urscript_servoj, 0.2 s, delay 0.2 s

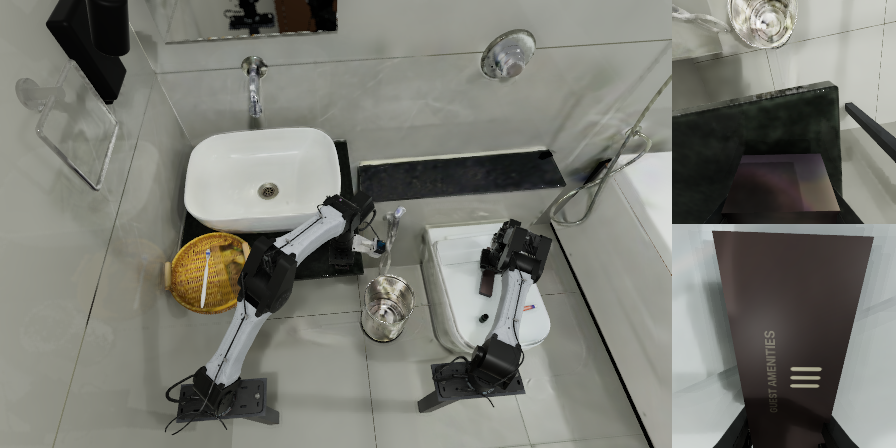R joints -31 183 129 -37 0 -8, 403 -556 -291, -2 0 -100, -39 -92 1, 41. L joints -42 141 120 -69 0 56, 349 -9 24, 0 1 -100, -99 16 0, 52. Camera -116 21 986, 52 -2 -86, -7 -100 -2
servoj([-0.5448, 3.1916, 2.2457, -0.6408, 0.0068, -0.1414]) # right
rq_move(144) # right
servoj([-0.7417, 2.4566, 2.0933, -1.2111, -0.0055, 0.9826]) # left
rq_move(116) # left

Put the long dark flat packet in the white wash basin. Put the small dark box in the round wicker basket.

servoj([-0.5414, 2.9526, 2.0204, -0.6569, 0.0085, -0.1465]) # right
rq_move(161) # right
servoj([-0.7383, 2.4452, 2.1895, -1.3234, -0.0039, 0.9869]) # left
rq_move(139) # left
